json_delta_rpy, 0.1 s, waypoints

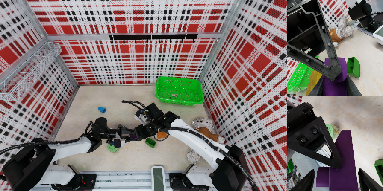R 189 -31 170, -6 66 -75, 45 -65 -61, 72. L 194 -6 158, -5 -99 -14, -72 13 -69, 30. Camera -52 -69 805, 64 0 -77, -1 -100 -1

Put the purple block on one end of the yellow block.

{"right": {"position": {"x": -0.3, "y": -40.0, "z": 50.0}, "rotation": {"roll": 0.0, "pitch": -1.0, "yaw": 0.1}}, "left": {"position": {"x": 15.0, "y": -5.1, "z": 0.0}, "rotation": {"roll": 3.2, "pitch": 3.2, "yaw": 1.7}, "grip": 0.00}}
